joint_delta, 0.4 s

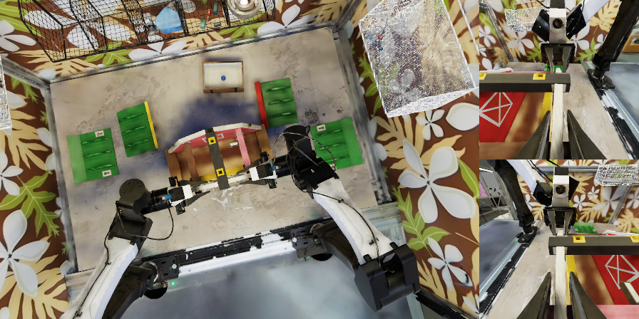R joints 12 82 45 -13 -75 -50, 249 -79 195, -5 98 -21, 100 5 -1, 25. L joints -24 80 36 18 60 22, 243 32 194, 4 -98 -21, -100 -5 1, 25. Camera 248 -70 867, 8 -2 -100, -21 -98 0

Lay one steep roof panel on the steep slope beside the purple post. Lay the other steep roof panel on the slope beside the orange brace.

R482492525424491456522 L515476511456514515521
